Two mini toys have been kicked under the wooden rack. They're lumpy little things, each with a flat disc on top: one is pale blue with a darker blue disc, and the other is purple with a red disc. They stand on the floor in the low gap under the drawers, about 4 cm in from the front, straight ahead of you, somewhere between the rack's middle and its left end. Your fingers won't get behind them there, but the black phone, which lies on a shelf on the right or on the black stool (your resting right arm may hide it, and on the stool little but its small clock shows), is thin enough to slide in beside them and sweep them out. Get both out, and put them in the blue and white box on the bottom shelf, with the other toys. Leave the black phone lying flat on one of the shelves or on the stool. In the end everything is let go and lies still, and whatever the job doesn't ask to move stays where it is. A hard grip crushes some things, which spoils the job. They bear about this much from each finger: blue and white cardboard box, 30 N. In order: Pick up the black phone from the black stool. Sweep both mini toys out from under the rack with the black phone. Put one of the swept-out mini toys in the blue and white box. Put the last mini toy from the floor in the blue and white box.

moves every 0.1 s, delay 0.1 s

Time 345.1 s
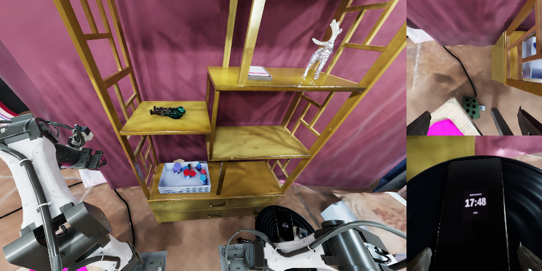C539 R612695297521562576596501472091 L398604333495588548600501509092

R499500500500500501460
R499500500500500500460
R501500499500500500460
R501500499500500500460
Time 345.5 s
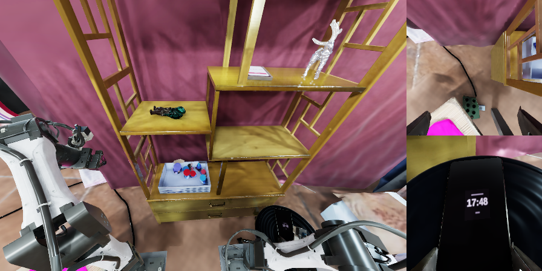C539 R612695297521562576596501472075 L398604333495588548600501509092

R501500499500500500460
hold
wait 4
R503496497502500497490
R504491496505499494490
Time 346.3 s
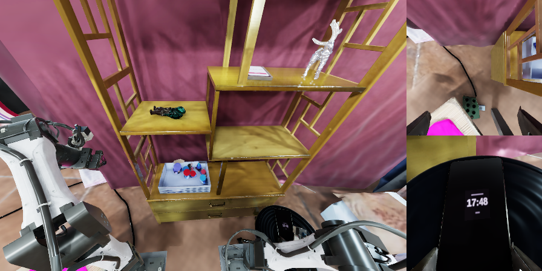C539 R612695297521562576596501473075 L398604333495588548600501509092

R496475493497497497490
R490460491487496501490
R492448491476495498490
R500444492470495493490
